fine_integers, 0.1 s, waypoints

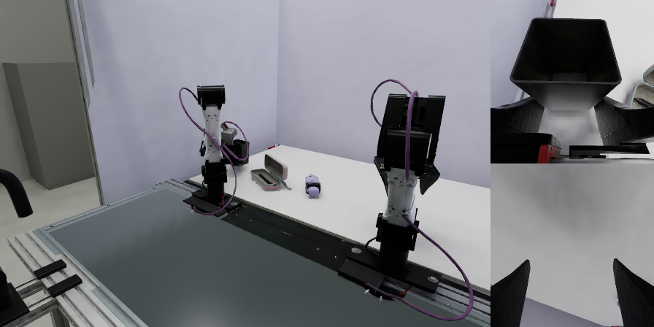R 214 -263 134, 40 21 -89, -66 74 -13, 93. L 286 465 51, 97 5 -23, 5 -100 0, 75. Camera -708 -440 511, 72 61 -34, 65 -76 0
21409,-26333,13380,-9876,24834,618,9280,28554,46518,5124,-24401,-533,-19260,7518

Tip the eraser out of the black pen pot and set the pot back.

21418,-26337,13388,-9868,24832,616,9280,29157,46319,4440,-25606,1351,-16302,3362
